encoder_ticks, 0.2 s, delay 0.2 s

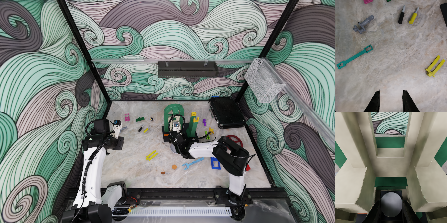R joints 52 112 56 23 39 23, 375 7 86, 90 13 -41, 14 -99 -1, 29. L joints 11 59 59 -64 9 17, 235 324 189, 46 -6 -89, -14 -99 0, 31. Camera -126 57 887, 64 0 -76, 0 -100 0
2643,3318,2683,2307,2493,2309,29,2168,2721,2720,1321,2146,2244,31

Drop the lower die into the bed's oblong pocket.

2639,3321,2685,2311,2490,2306,41,2168,2721,2720,1321,2146,2244,32
